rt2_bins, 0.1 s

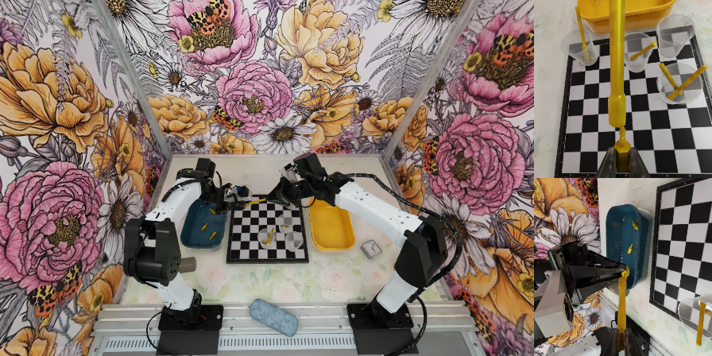R 314 51 242, 16 79 -59, 0 -60 -80, 6. L 328 150 173, 9 -72 -69, -98 4 -18, 11. Camera -126 68 879, 64 -1 -77, -1 -100 1

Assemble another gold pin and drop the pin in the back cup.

0 128 128 128 128 128 128 255 128 128 128 128 128 128 255
